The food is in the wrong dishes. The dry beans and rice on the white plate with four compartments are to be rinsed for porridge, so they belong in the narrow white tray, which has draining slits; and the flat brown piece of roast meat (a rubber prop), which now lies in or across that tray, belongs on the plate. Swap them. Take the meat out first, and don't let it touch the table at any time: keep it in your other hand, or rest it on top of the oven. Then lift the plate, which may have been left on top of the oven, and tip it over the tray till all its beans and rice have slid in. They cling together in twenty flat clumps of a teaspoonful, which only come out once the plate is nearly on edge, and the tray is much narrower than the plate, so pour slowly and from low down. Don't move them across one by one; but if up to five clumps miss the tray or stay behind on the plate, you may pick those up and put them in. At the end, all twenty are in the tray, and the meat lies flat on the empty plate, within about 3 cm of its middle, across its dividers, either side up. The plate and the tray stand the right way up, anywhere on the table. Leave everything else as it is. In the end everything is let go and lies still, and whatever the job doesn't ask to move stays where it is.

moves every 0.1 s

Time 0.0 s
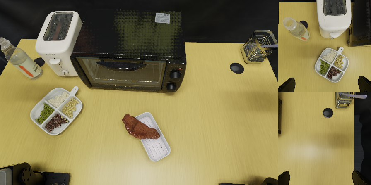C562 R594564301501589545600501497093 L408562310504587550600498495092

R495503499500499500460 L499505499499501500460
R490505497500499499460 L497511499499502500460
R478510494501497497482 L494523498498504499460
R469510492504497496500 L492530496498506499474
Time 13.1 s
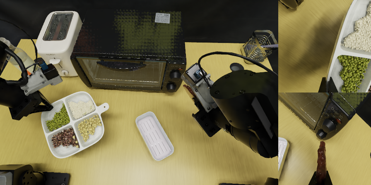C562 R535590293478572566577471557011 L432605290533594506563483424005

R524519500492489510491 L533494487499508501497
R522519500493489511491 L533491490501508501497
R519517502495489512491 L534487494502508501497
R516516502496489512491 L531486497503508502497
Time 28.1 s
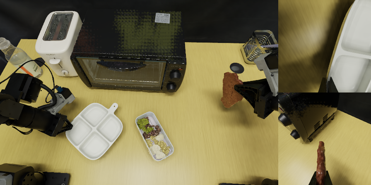C562 R566595304452556567582502557010 L436631283536593506588469465005

L501513496497501500497
L501513496497501500497
L501511496497501500497
L501510495496501500497
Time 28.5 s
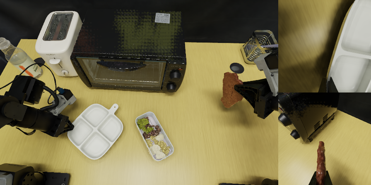C562 R566595304452556567582502557010 L436634283535593506588469465005

L501509495497502500497
L501507495497502500497
L501506495497502499497
L501505496497502499497
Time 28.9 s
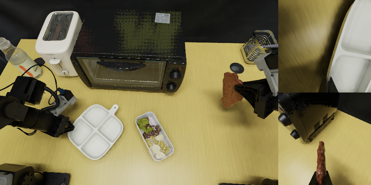C562 R566595304452556567582502557010 L436635283535593506589469466005

L501505496497502499497
L502504496498502499497
L502504496
L502503497
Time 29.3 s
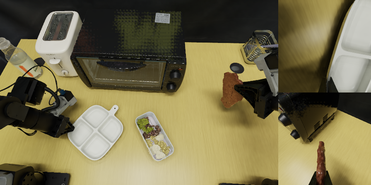C562 R566595304452556567582502557010 L436636283535593504589468466005

L502502497
L501501498
L501501498
L501501498
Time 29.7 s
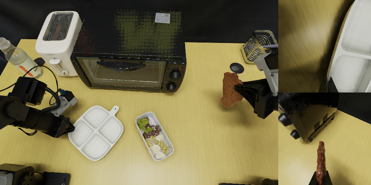C562 R566595304452556567582502557010 L436636282536593504588468465005

L500501498
L500501498
hold
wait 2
R495499499502499499491 L500501499499500501525
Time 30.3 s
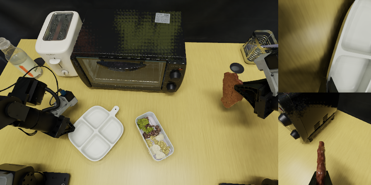C562 R566595304452556567582502557010 L437636282536593504588467465009

R490497497504499498491 L500501499499500501525
R479493493508497495491 L499498501502499500516
R469492488511496493491 L497495503505498501500
R465492486512496492491 L495490504508498501500
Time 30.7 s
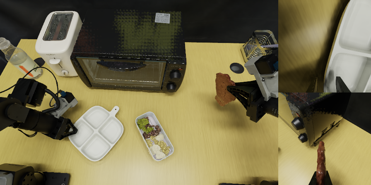C562 R556592301449551569576490564010 L437636281538593504587466465028

R467493487512498491491 L494485506511498501500
R473495490510500492491 L493483508512497501500
R475496492510502491491 L488478509512497501500
R474496492511502491491 L484474510511497501500
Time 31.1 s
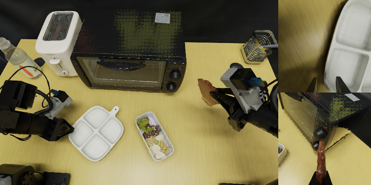C562 R544589296446547570569476569010 L436632282538592513588469464028

R476496492512502491491 L484471512512498501500
R477496493512503491491 L481463518512500501500
R476496493513503490491 L477455523512501501500
R476496494513503490491 L475453527512502501500
